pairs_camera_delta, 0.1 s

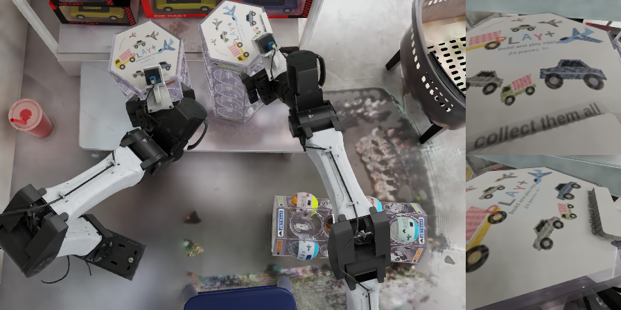R 60 -200 1168, -47 -55 69, 83 -54 13, 95. L -155 -135 1153, -18 -68 72, 98 -20 6, 95. Camera 1544, 0 -23 -97

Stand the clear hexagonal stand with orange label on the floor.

R: position x=-5 y=-1 z=+8 rotation rx=-0.8 ry=+0.3 rz=+0.5 | L: position x=+3 y=-4 z=+10 rotation rx=-0.9 ry=+0.3 rz=+1.4
